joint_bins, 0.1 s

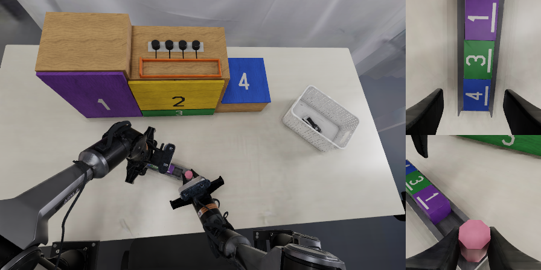R joints 77 111 -27 60 -48 -12, 222 -25 40, 76 32 -57, 39 -92 1, 24. L joints -34 107 -63 -2 50 79, 278 106 50, 1 -2 -100, -93 36 -2, 55. Camera 150 -6 707, 29 -10 -95, -5 -99 9

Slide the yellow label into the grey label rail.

128 128 128 128 128 128 0 131 123 133 128 128 129 142
